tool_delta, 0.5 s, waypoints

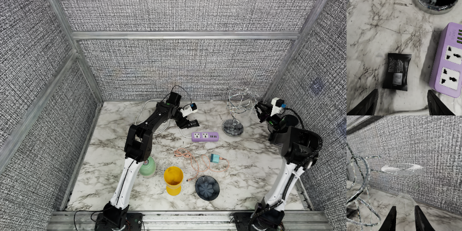R 469 704 656, -52 -13 85, 84 12 53, 26. L 81 819 634, 60 77 21, 32 1 -95, 68. Camera 893, 0 77 64, 100 0 0

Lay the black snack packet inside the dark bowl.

R500500500500500500499 L484482566498504501499
